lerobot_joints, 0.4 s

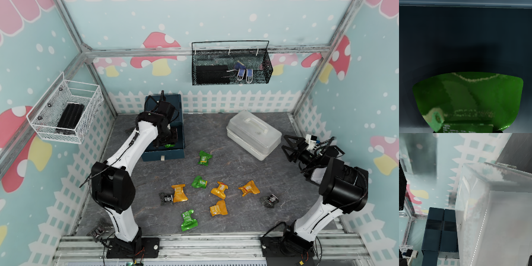R joints -31 106 41 53 -66 68, 412 -373 143, 81 58 -9, 4 -21 -98, 90. L joints -19 104 99 -65 -4 -24, 397 182 177, 33 -5 -94, 9 -99 8, 30. Camera -119 45 883, 63 0 -78, -1 -100 0
{"right_j1.pos": -30.8, "right_j2.pos": 105.6, "right_j3.pos": 40.7, "right_j4.pos": 53.4, "right_j5.pos": -66.3, "right_j6.pos": 68.3, "right_grip.pos": 97, "left_j1.pos": -19.5, "left_j2.pos": 104.2, "left_j3.pos": 98.6, "left_j4.pos": -64.9, "left_j5.pos": -3.5, "left_j6.pos": -23.5, "left_grip.pos": 32}

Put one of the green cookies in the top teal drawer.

{"right_j1.pos": -30.8, "right_j2.pos": 105.6, "right_j3.pos": 40.7, "right_j4.pos": 53.4, "right_j5.pos": -66.3, "right_j6.pos": 68.3, "right_grip.pos": 98, "left_j1.pos": -19.1, "left_j2.pos": 103.6, "left_j3.pos": 98.5, "left_j4.pos": -61.9, "left_j5.pos": -1.7, "left_j6.pos": -22.7, "left_grip.pos": 0}
